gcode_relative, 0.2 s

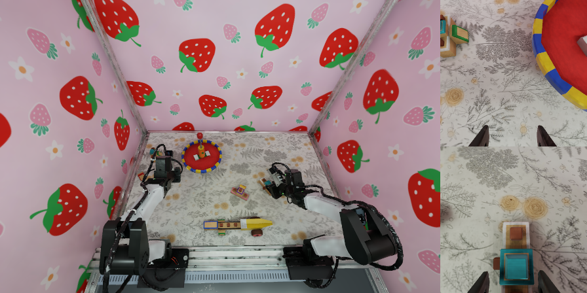R 314 -195 59, 59 34 -73, 50 -87 0, 43. L 357 302 129, 69 3 -72, 1 -100 -2, 43. Camera -114 86 904, 63 -2 -78, -2 -100 2

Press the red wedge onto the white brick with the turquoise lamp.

T1 G91 G1 X-5.6 Y-3.5 Z9.0 A0.4 B1.7 C-0.6 S44.4
T2 G91 G1 X7.3 Y20.2 Z-11.1 A0.1 B-2.1 C4.3 S50.3
